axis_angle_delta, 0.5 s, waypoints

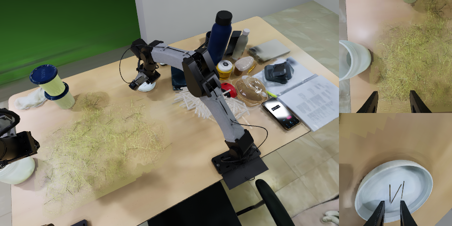R 517 -161 30, 28 10 -95, 86 41 30, 23. L 265 308 202, 41 -1 -91, -1 -100 1, 46. Camera -107 -8 742, 48 -21 -85, -42 -91 -1

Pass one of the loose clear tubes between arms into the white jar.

right position: -1.5 -0.9 4.7; rotation: 0.20 0.06 -0.98 4.2; gripper: 2.4
left position: 0.0 0.0 0.0; rotation: -0.15 -0.96 -0.24 0.1; gripper: 4.6
